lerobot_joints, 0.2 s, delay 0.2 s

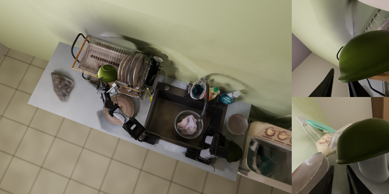R joints -2 101 12 39 83 78, 189 -400 71, 4 -99 -11, -89 1 -46, 32. L joints 67 95 53 65 30 58, 265 627 353, 79 53 31, 43 -11 -90, 32. Camera -6 209 1535, 21 7 -97, 33 -94 0
{"right_j1.pos": -1.9, "right_j2.pos": 100.8, "right_j3.pos": 12.5, "right_j4.pos": 39.1, "right_j5.pos": 82.7, "right_j6.pos": 77.6, "right_grip.pos": 34, "left_j1.pos": 66.5, "left_j2.pos": 94.9, "left_j3.pos": 53.0, "left_j4.pos": 64.8, "left_j5.pos": 30.4, "left_j6.pos": 58.2, "left_grip.pos": 35}

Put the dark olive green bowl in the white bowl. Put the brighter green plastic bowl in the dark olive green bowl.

{"right_j1.pos": -6.9, "right_j2.pos": 107.3, "right_j3.pos": 12.6, "right_j4.pos": 57.9, "right_j5.pos": 79.4, "right_j6.pos": 69.6, "right_grip.pos": 35, "left_j1.pos": 66.5, "left_j2.pos": 94.9, "left_j3.pos": 53.0, "left_j4.pos": 64.8, "left_j5.pos": 30.4, "left_j6.pos": 58.2, "left_grip.pos": 35}
